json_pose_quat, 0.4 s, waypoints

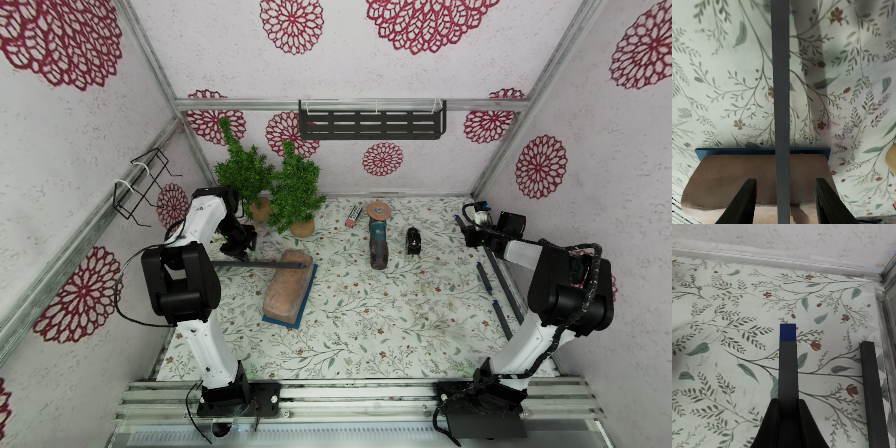R 493 -416 88, 79 12 -60, 16 -99 1, 14. L 373 336 123, -3 -12 -99, 97 -24 0, 45. Camera -56 59 795, 63 0 -77, -1 -100 0
{"right": {"position": [0.493, -0.416, 0.088], "rotation": [0.032, -0.892, -0.071, -0.444], "gripper": 0.014}, "left": {"position": [0.373, 0.336, 0.123], "rotation": [0.039, 0.785, 0.617, -0.051], "gripper": 0.045}}

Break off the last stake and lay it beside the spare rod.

{"right": {"position": [0.504, -0.458, 0.047], "rotation": [0.007, -0.890, -0.008, -0.456], "gripper": 0.000}, "left": {"rotation": [0.038, 0.784, 0.617, -0.052]}}
